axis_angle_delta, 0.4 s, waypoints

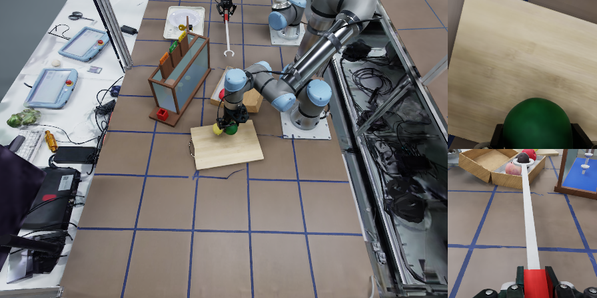R 432 -372 96, -3 86 -51, 100 4 2, 25. L 403 509 114, 0 0 -100, 86 51 0, 67. Camera 457 1128 1017, -2 -49 -87, -100 -2 4

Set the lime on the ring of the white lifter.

right position: 0.0 0.0 0.0; gripper: 0.1
left position: 0.2 -16.2 5.0; rotation: 0.02 0.00 -1.00 15.8; gripper: 2.7
